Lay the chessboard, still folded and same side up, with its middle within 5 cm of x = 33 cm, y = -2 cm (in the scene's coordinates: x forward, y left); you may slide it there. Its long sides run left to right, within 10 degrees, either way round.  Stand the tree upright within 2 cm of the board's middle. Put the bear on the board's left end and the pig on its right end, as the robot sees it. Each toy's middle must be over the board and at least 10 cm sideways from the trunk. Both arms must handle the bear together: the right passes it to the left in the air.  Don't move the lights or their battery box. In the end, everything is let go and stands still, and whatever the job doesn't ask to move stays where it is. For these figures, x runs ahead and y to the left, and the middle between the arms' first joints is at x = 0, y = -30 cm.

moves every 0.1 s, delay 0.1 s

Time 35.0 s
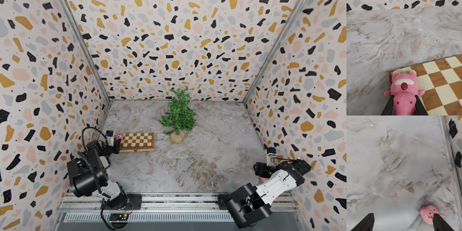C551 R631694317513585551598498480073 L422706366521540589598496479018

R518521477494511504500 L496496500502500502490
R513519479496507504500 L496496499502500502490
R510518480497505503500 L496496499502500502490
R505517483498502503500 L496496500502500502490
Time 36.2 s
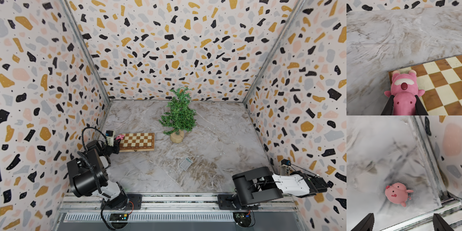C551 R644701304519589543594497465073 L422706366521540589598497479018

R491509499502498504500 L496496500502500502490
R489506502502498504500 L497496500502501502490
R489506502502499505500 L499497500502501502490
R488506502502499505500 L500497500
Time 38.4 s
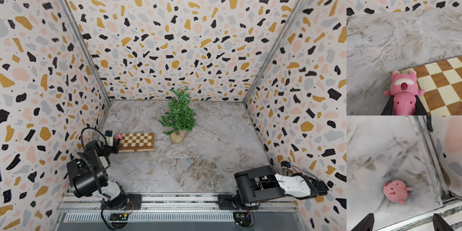C551 R644703303518588543594497467073 L421705366520538590598499479018

R492503501501500504500
R492503501501500504500
R492503502501500504500
R492507503503500503508 L499502500
R492511505504500503508 L498503500
R494520509507499502505 L496507500
R498525512509500499500 L495511499
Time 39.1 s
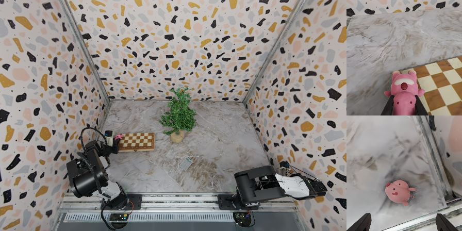C551 R642705304516588545594499467080 L420704366519537591598500479018

R501527514509500499500 L497516499
R505525516508500498500 L499517499498500499490
R509519516506500497500 L500514500
R508516516505501497500 L500510500
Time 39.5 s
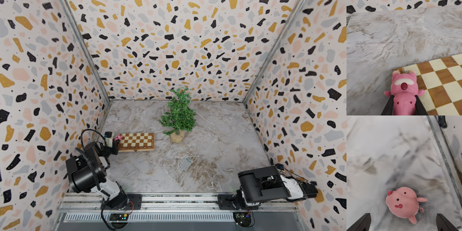C551 R642715307516585550595501467080 L419708366519538590598499480018

R506511513504501498500 L500508500500500500539
R505508511503501499500 L500508500499500499539
R503505507502501500460 L500507500499500499529
R500504506502501501460 L500507499
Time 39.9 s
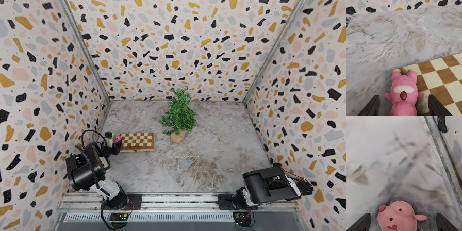C551 R644717309519584551595498468062 L419708366519537591598500479055

R497503504502501502460 L500504498
R495504503501501503460 L500501497497499498500
R494504503501500503467 L500491495497500498500
R494504503501500503467 L500480493497500498500
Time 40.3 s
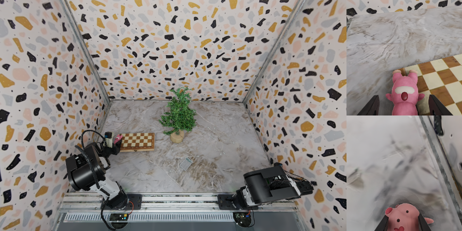C551 R645717310520583551594498467034 L419706366519536591598501480055

R494504503501500503467 L500469494497500498500
R494504503501500503490 L501465496496500497500
R494504503501500503490 L501476497495500496500
R494502503501500503490 L504479498493500495537
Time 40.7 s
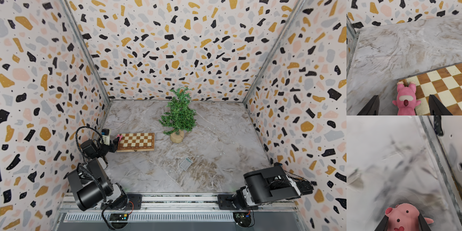C551 R645717310520583551594498467034 L418692365517533593598505480055

R494499503501500503490 L506479500492501494537
R494497502501500503490 L506472503493501495520
R493491503501500503490 L508465505495502496500
R492484505 L513466505494504495500
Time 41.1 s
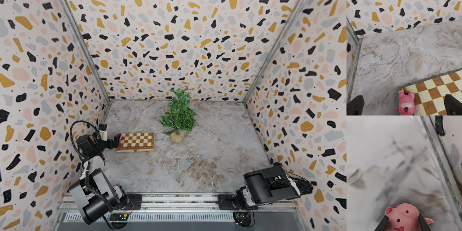C551 R644717310519584551594499467034 L419681366519533592597505478091

R492478506 L515467505493505495500
R495482505 L511480503494503495500
R488483510 L515480502494506495500
R480484516500500503490 L519478502494509495500
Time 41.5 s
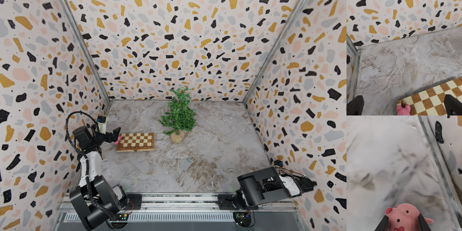C551 R642711313519583553595499469034 L423670367525535590596503473091

R476481520 L523466505496512496500
R484487511499502503490 L518473504497510497500
R479491508498504504490 L521480503496511497500
R472492509497503504490 L525483503495512496500
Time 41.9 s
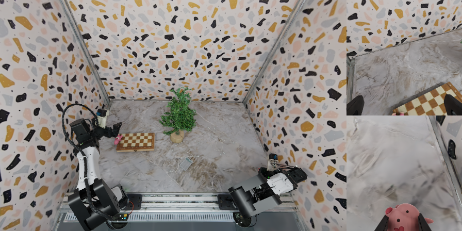C551 R636708318517582554596499471034 L427660369532533589593503465091

R464488515498501502490 L529474505496515496500
R473493507498503503490 L522479504497511497500
R472500500497505505490 L524481503496512497500
R469503497495505505490 L528483503495513497500
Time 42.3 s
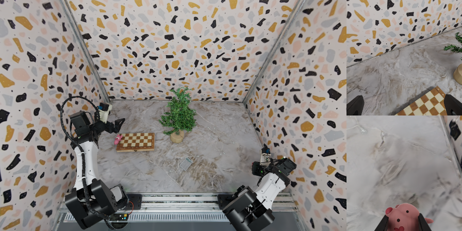C551 R627702324516581557597498476034 L434651370543532584589503454091

R460502499495502504490 L533476506496515497500
R473501496496503502490 L524482504496511497500
R478503493496506502490 L526484503496511497500
R477505491495506503490 L529485503495512497500
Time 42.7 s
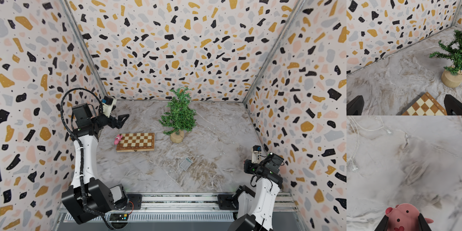C551 R615701326512581557598499480034 L442643371553531579582503443091

R469503494496503502490 L536479505496515497500
R481502493497505501490 L526484504496511498500
R487503492496508500490 L527486503496511498500
R488503492497509499490 L531487503495512497500
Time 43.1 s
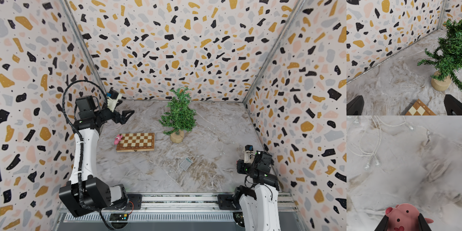C551 R605700326508582557599501485034 L451635373563530572575503433091

R481501494498506499490 L538483505496514497500
R491500495499507499490 L528488504496511498500
R495499496499509498490 L529489503495510498500
R493498497500509498490 L532489504495511498500
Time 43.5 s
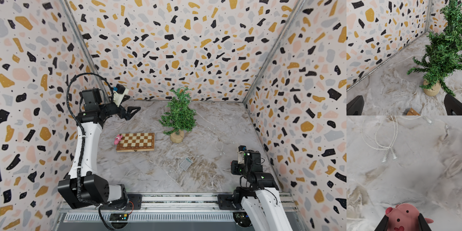C551 R597701325505584555599502488034 L460629374571529564566503425091

R483496498501505498490 L541486505495514498500
R492495499501508498490 L529491504495510498500
R493494501502510497490 L529494504495510498500
R489491502503509497490 L533495504494511498500
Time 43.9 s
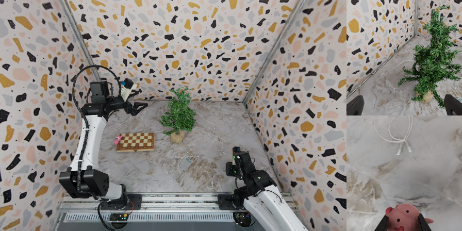C551 R589703323503585552600502491034 L470624375579528555556503417091

R479489503504506498490 L543491506495514498500
R489488505505508498490 L532495505495511498500
R488488506506509499490 L531498504494510498500
R482487506507508499490 L535499504494510498500
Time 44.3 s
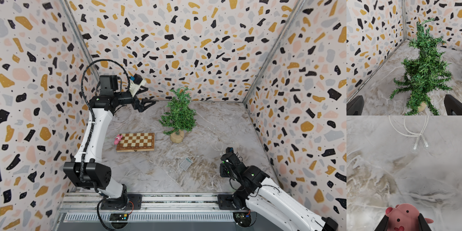C551 R581703322502586550600501494034 L481620377585527544545504411091

R470487505507504499490 L544497506495513498500
R480488507507506499490 L534500505494510499500
R479488509508507501490 L529503506494507499500
R473487510508506502490 L530505505493506499500
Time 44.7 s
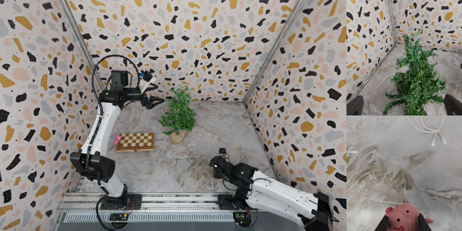C551 R572703320504587548600497496034 L493618378590526534535504406091

R461485510509503502490 L537504506494507499500
R468486511508503502490 L531504507494506499500
R468488511508503503490 L522505508495503500500
R466487511509502503490 L515505508495501500500
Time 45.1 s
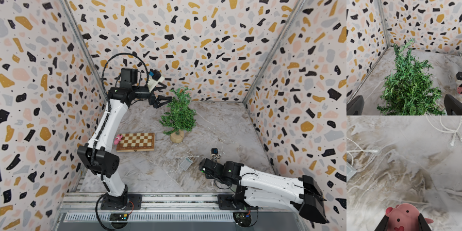C551 R559703320503587549600497499034 L502618378593526527527502404091

R457487510508500503490 L516504507496501500500
R466488510508501502490 L514505507496500500500
R466488511508501503490 L511506507496499501500
R464488511508500502490 L506506508496498501500
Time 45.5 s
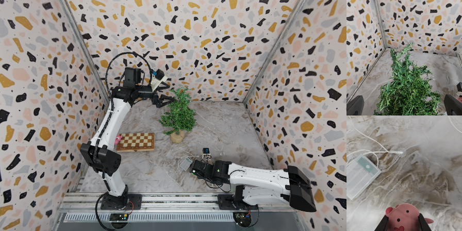C551 R547703320501587549600498502034 L505617378594525525525502403091

R456489511507499501490 L504506508496498501500
R465490511507500501490 L504507508496498501500
R466490511507500502490 L504507508497499501500
R465490512507499501490 L504507508497499501500
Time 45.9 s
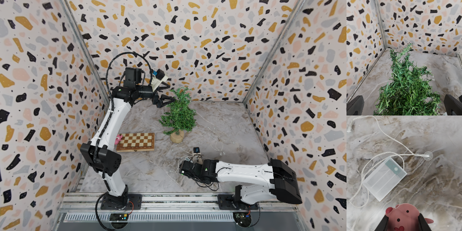C551 R535703321499587549600499505034 L505617378594525525525501403091

R457491513507498501490 L504507508497499501500
R466492512507498501490 L504506508497499501500
R467492513507498501490 L504506507497499501500
R465492514507497500490 L504506506497499501500
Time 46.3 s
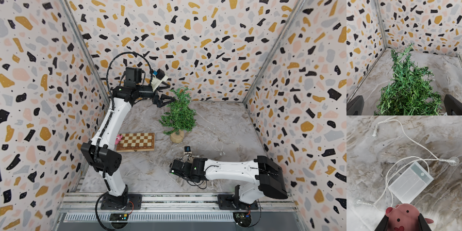C551 R525703322496587550600500507034 L505618379593525525525501403091

R456492516507496499490 L503505504497499501500
R466493514507496499490 L503505504497499501500
R468493515506496499490 L503505504497499501500
R467493518506496499490 L503505504497499501500
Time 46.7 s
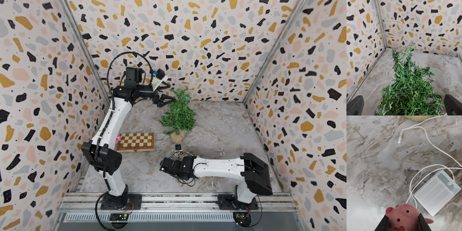C551 R513703325494586550599501511034 L505618379594525525525501403091

R459494521506495499490 L503505504497499501500
R470496518505496498490 L502505503497499501500
R472497520505496498490 L501505501497499501500
R471496525505496498490 L500503499
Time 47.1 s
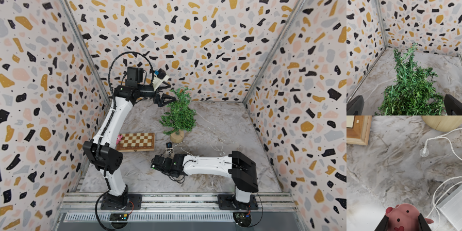C551 R501703328490585551599501516034 L506619381593526525526500403091

R464497531504495498490
R474498526504496498490
R478500527503496497490
R478500530503496497490
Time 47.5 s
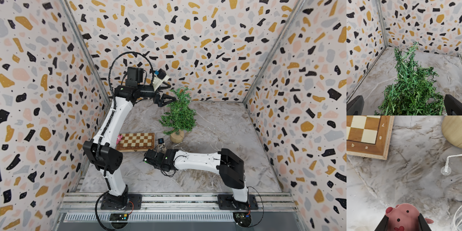C551 R491703335488585551598502520034 L506619381593527525526500404091

R472500537503496498490
R482501530503497497490
R487502532502497496490
R487502535502496496490
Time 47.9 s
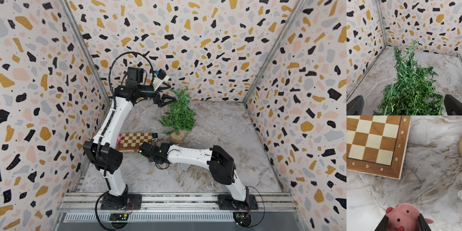C551 R483704344486585551597502523034 L506619380593527525526499404091

R483501543503496497490
R491503534502497496490
R495504531502498495490
R497503528502498495490
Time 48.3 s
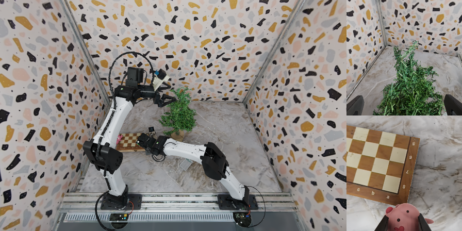C551 R478705355484584551597503526034 L506619380593527525526499404091

R496503529502499496490
R499504528502499496490
R501504524501500496490
R502503518501500496490
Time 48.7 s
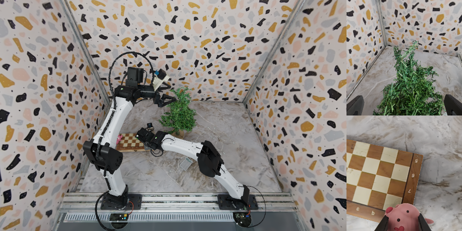C551 R475705362483584551596503527034 L506619380593527525526499404091

R502503515502500496490
R503503514502500496490
R503503515502500497490
R504503516502500497490
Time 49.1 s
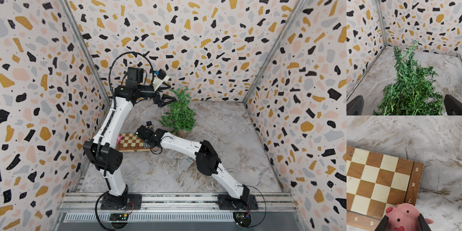C551 R474705365483584551596502528034 L506619380593527525526499404091

R504503517502501497490
R503502515502501497490
R503502512502501497490
R505503508501501496490
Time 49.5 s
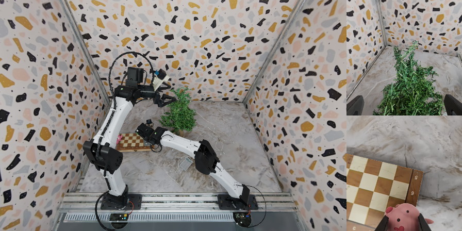C551 R473705368483584551596502528034 L506619380593527525526499404091

R506503507501501497490
R505503507502501497490
R506503507502501497490
R506503507502501497490
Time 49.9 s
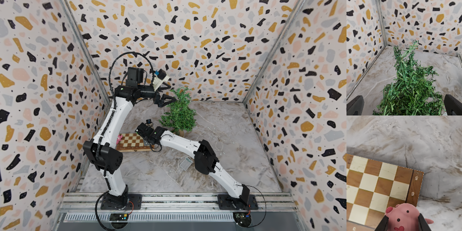C551 R473705368483584551596502528034 L506619380593527525526499404091

R506503507502501497490
R506503507502501497490
R506503507502501497490
R505503506502501497490
R505503505502501498490
R503502503
R503502503
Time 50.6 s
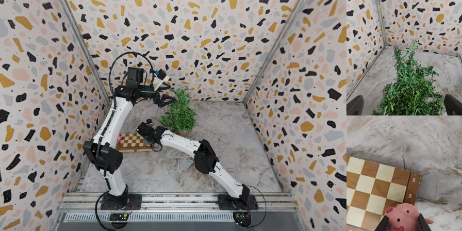C551 R474706369484585551596501528034 L506619380593527525526499404091

R502500503
R502500503
R502500503
R502500503
R502500503
R501499503
R500499503
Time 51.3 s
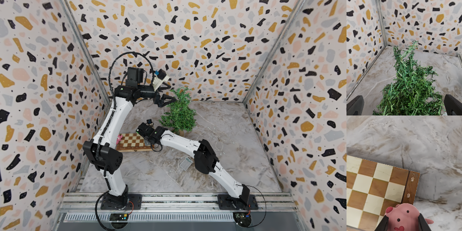C551 R475706369485584551596500528034 L506619380593527525526499404091

R500499503
R500499503
R500499502
R500499503
R500499502
R500501502 L503501501
R500503502 L505503501500502500500
R501508501 L512508503500504500500
R502511501 L516511505500505500500
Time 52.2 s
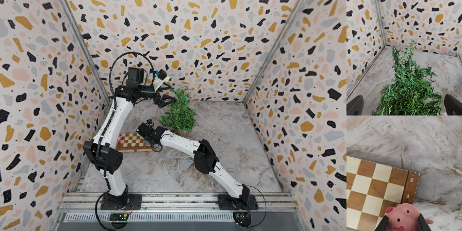C551 R475708369486584552596499528034 L507619380593527524525499403091

R501511501 L521517507500507500500
R499505502 L523522510500507500500
R499503501 L524525513500507499500
R500504499 L524525512501506499500
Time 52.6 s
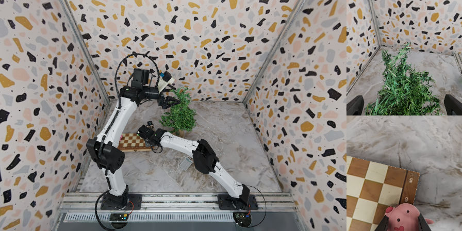C551 R475711370486583554596499527034 L513623379594528519520498402091

R501503498499500500532 L522524512501504499500
R502503497498500499532 L520523512
R502503496498500499527 L514519512
R502502496 L510516513
